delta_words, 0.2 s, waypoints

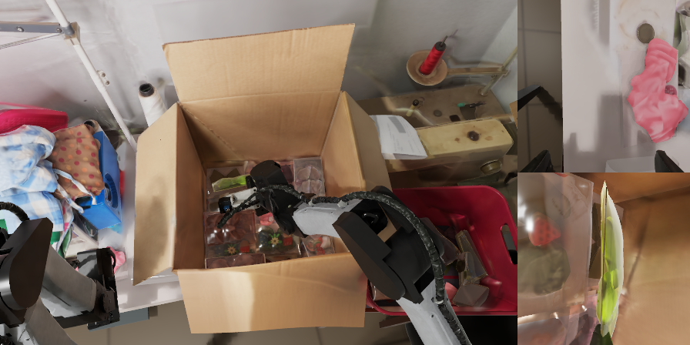R -26 835 396, -42 67 61, -17 -72 67, 0. L -376 884 128, -38 91 18, -21 -28 94, 75. Camera 965, -1 89 46, 100 1 0

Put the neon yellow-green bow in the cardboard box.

R left 1 down 8 away 2 tipaway 1 tipleft 1 open 26 L right 0 tipaway 0 open 1
